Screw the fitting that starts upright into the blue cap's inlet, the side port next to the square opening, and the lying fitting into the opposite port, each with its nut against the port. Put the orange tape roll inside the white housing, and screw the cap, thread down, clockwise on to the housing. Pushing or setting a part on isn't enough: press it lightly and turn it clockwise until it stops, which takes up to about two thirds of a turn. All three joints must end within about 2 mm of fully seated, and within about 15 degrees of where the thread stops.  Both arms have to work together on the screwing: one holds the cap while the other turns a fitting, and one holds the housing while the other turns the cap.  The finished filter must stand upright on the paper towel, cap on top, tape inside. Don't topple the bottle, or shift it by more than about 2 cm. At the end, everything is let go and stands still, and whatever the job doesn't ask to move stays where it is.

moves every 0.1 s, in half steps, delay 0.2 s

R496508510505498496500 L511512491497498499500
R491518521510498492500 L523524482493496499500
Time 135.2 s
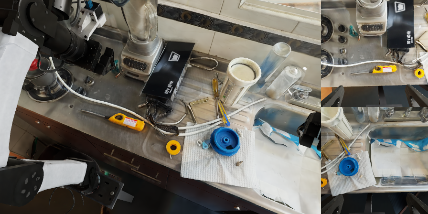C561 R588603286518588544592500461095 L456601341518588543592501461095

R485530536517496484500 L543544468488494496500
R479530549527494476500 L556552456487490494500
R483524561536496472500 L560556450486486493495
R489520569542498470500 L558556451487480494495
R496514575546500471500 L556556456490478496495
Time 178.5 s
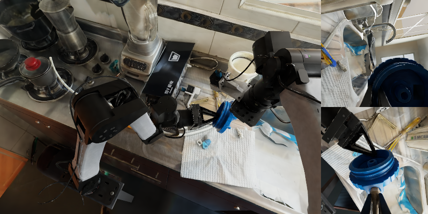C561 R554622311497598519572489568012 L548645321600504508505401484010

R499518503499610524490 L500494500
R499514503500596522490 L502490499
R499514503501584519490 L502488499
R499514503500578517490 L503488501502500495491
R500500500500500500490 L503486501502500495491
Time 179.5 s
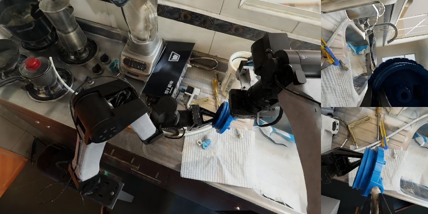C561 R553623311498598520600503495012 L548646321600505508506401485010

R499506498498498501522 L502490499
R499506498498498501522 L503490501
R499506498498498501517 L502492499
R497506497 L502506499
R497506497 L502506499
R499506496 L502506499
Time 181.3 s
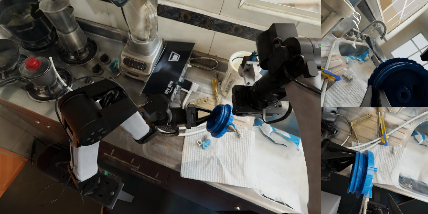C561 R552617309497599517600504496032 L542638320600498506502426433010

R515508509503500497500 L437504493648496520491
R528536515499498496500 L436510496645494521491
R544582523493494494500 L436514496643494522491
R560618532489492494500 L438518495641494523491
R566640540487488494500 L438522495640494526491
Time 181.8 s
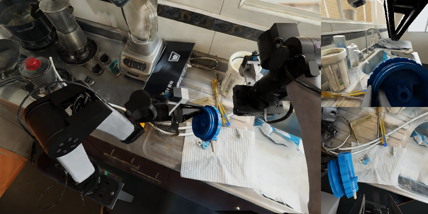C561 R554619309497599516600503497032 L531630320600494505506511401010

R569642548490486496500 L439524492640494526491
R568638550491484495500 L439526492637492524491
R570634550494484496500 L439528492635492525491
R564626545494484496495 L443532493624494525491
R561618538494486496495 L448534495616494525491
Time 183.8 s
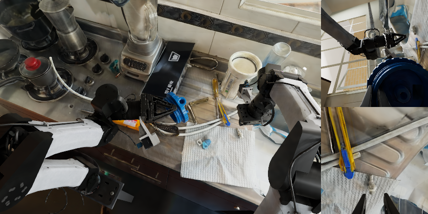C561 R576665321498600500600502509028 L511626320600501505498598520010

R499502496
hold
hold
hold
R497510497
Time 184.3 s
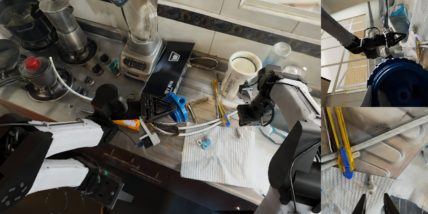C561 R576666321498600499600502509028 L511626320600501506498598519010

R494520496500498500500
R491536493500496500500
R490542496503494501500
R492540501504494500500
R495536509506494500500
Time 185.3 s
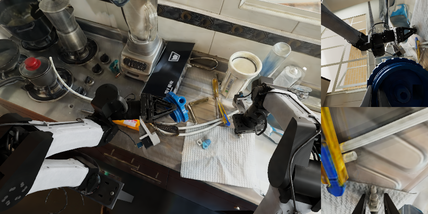C561 R576677318498600498599503511028 L511626320600501506498598519010

R497502508504498500487
R496502506503498501493
R496502506
R496502506
R496502506
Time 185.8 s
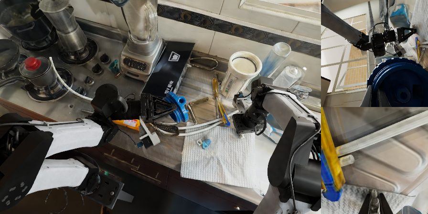C561 R576677318498600498599502512015 L511626320600501506498598519010

R496502506503498501495
R496502506503500501495
R495502504
R495502504
R495502504
R495502504
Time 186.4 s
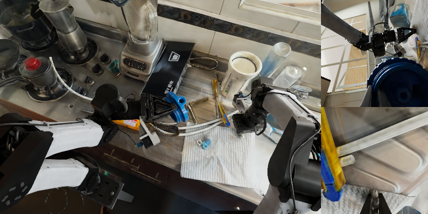C561 R576677318498600498599502512013 L511626320600501506498598519010

R497502503500500500488
R497502503500500500488
R497502503500500500489
R495502504503500501489
R497502503503500501489
R497486503
R496472501
R487442501515504505490
R479412502529508508490
R461380500556512516490
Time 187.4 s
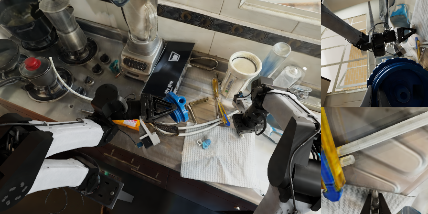C561 R576677318498600499599502512012 L511626320600501506498598519010

R452356504580516522490
R446350511593516527490
R446352522601514531490
R448356532602508534490 L515500500
R449356529602502534490 L531500502
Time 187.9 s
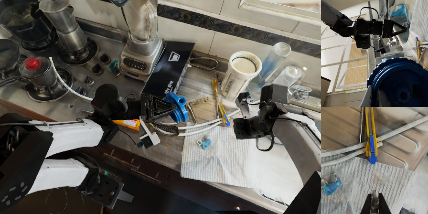C561 R565659313487592537599510509012 L511626320600501506498598519010

R447348530602492534490 L556498505
R447338528603486532490 L576494506
R445332524602478528490 L584490509
R443328519600472524490 L585490513506494498491
R446332511594470518490 L583488514506492498491
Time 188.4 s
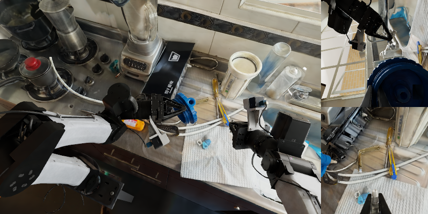C561 R554641314470555578595523520012 L522627320600503503497598517010

R450336505587468512490 L583488514506492498491
R461358500571474506490 L577490514506492498491
R471380499557480503490 L572494514504494499491
R483410496541488501490 L554498511502494499491
R491432495528492500490 L540498508
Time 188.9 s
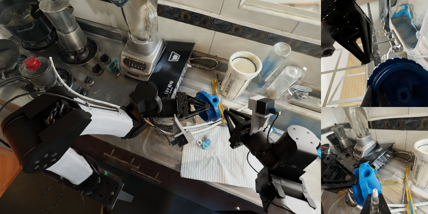C561 R545622317453517587588519544012 L538626322600502504497598519010

R498448494519496499490 L520498503
R500458494514498498490 L512498502
R502462495513500499490 L506500500
R502462495513502499490 L506500498
R503466497513502499490 L506500498
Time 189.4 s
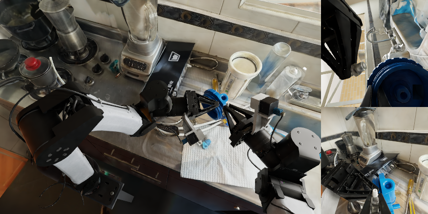C561 R543618317449510586586516549012 L542626323600502506497598520010

R504474499508502499490 L506500498
R504488500 L506500498
R503496501 L504500499
R503496501
R503496501
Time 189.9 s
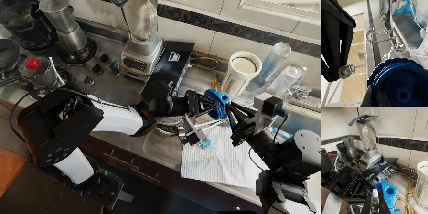C561 R543614316450506586586513549012 L543626323600502506497598520010

hold
hold
hold
hold
hold
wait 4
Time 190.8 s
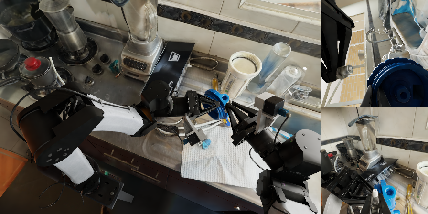C561 R544613316450506586586513549012 L543626323600502506497598520010

hold
R509500516
R517502532 L499500498
R516500545
R507500549
R497496540
R495498536
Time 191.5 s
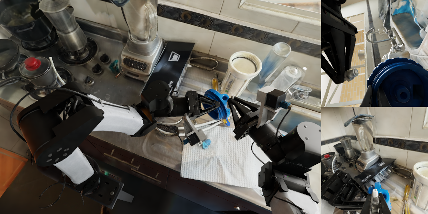C561 R546614322451508587587514548012 L543626323600502506497598520010

R493506526
R494514522
R494512513
R495508509
R494504507
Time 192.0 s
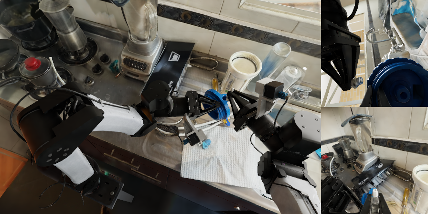C561 R546614326450507587586514548012 L543626323600502506497598520010

R493506505
R493508505
R495508504
R495508504
R499508503
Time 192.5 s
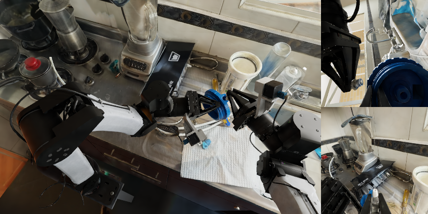C561 R546613327450506587586512549012 L543626323600502506497598520010

R498506501
R500506500
R499506498
R499506498
R499506498
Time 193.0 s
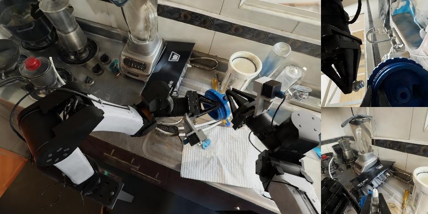C561 R546614327450506587586512549012 L543626323600502506497598520010

R499506498
R499506498
R499506498
R499506498
R499504498
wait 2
R499512503
R500522504
R499526509
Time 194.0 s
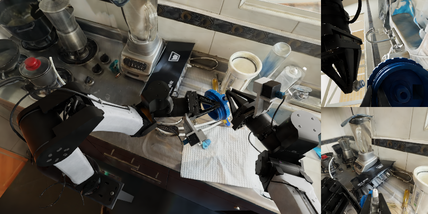C561 R546614327450506587586513549012 L543626323600502506496598520010

R500522511
R499522513 L503494501
R500522515 L503492501
R500520517 L503490501
R503518518 L503488497
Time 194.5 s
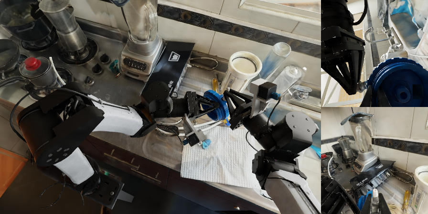C561 R545617329449505586586511550012 L542628323600504508495598519010

R505516517494502500490 L502486495500504496491
R507514517494504500490 L504486494498504494491
R506516515494504500490 L504484494483504494491
R506520510494504500490 L503484492469504493491
R507522508494504500490 L503484492453504491491
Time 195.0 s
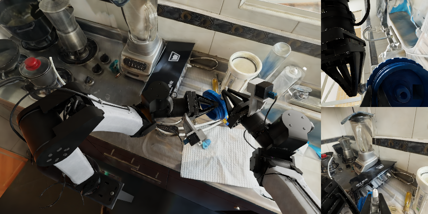C561 R544618330449504586586511551012 L542629324599505509494599515010

R509524505494504500490 L503484492444504490491
R511522500494504500490 L504484494440504490491
R513522495494504500490 L504486494441504492491
R513518490494504500490 L503488497452504493491
R514514486 L504490499464502495491
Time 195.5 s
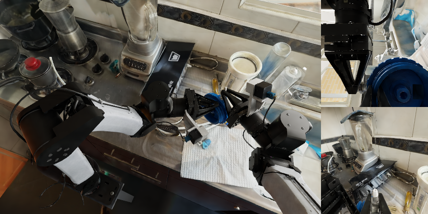C561 R544620330449504586586511551012 L542628323600504507498599484010

R506508487 L503490501477500496491
R500506489 L503490501488500496491
R499500498 L502490506492498497491
R501496504 L501492508495496498491
R504496505 L501492508
